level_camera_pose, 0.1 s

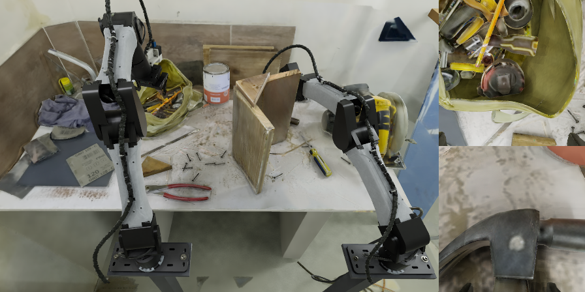R 144 704 763, -71 68 16, 21 -1 98, 53. L -224 522 676, 7 97 24, 96 0 -28, 86. Camera 724, -1 77 64, 100 1 0
R536676441429568516521499598053 L444631419507597524596500472086

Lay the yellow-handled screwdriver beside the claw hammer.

R544669438432572514525505597048
